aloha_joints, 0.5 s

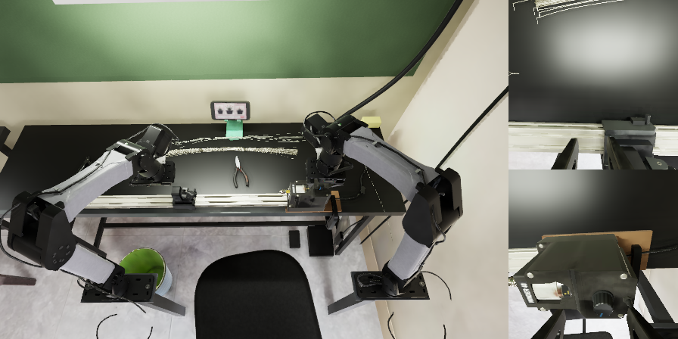R joints 35 102 91 -78 -1 38, 269 -203 137, -1 3 -100, -5 -100 -3, 57. L joints -25 90 67 -52 -6 -26, 310 282 101, 28 0 -96, 3 -100 1, 28. Camera -141 -15 909, 51 1 -86, -1 -100 -2
[-0.430, 1.565, 1.175, -0.914, -0.104, -0.452, 0.30, 0.609, 1.786, 1.596, -1.358, -0.013, 0.659, 0.61]

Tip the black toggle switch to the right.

[-0.535, 1.784, 1.387, -0.885, -0.189, -0.584, 0.31, 0.608, 1.792, 1.599, -1.380, 0.009, 0.619, 0.62]
